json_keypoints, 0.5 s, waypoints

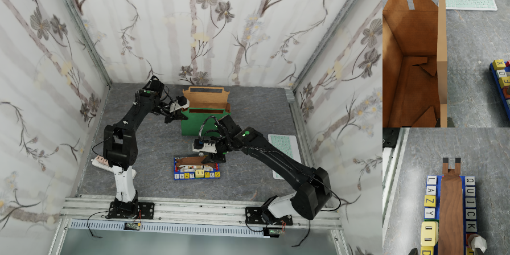R 201 -8 178, -8 64 -76, 99 10 -2, 46. L 392 80 179, -3 -85 -53, -100 3 1, 4. Camera -122 33 974, 50 2 -86, 4 -100 0
{"right": {"points": [211.0, -84.9, 268.9, 168.1, -11.0, 178.4, 233.9, -4.2, 176.9]}, "left": {"points": [396.5, 182.3, 242.6, 380.6, 80.9, 179.4, 404.1, 80.1, 179.1]}}

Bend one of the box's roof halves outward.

{"right": {"points": [215.1, -83.4, 258.8, 175.1, -10.9, 166.0, 240.7, -5.7, 165.0]}, "left": {"points": [369.9, 187.4, 252.7, 370.5, 84.8, 189.5, 390.1, 84.4, 193.5]}}
